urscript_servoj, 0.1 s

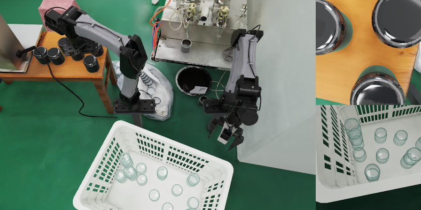R joints 172 43 31 -35 19 20, -226 -147 448, -58 40 -71, 58 82 0, 89. L joints 63 77 88 -86 14 52, 147 437 569, 32 11 -94, 17 -98 -6, 91. Camera -492 109 1302, 46 0 -89, 0 -100 0
servoj([2.9941, 0.7464, 0.5335, -0.6175, 0.3371, 0.3519]) # right
rq_move(8) # right
servoj([1.0971, 1.3396, 1.5325, -1.4981, 0.2495, 0.9120]) # left
rq_move(3) # left

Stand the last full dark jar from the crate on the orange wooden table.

rq_move(6) # right
servoj([1.0843, 1.3621, 1.5581, -1.5059, 0.3193, 0.8798]) # left
rq_move(0) # left
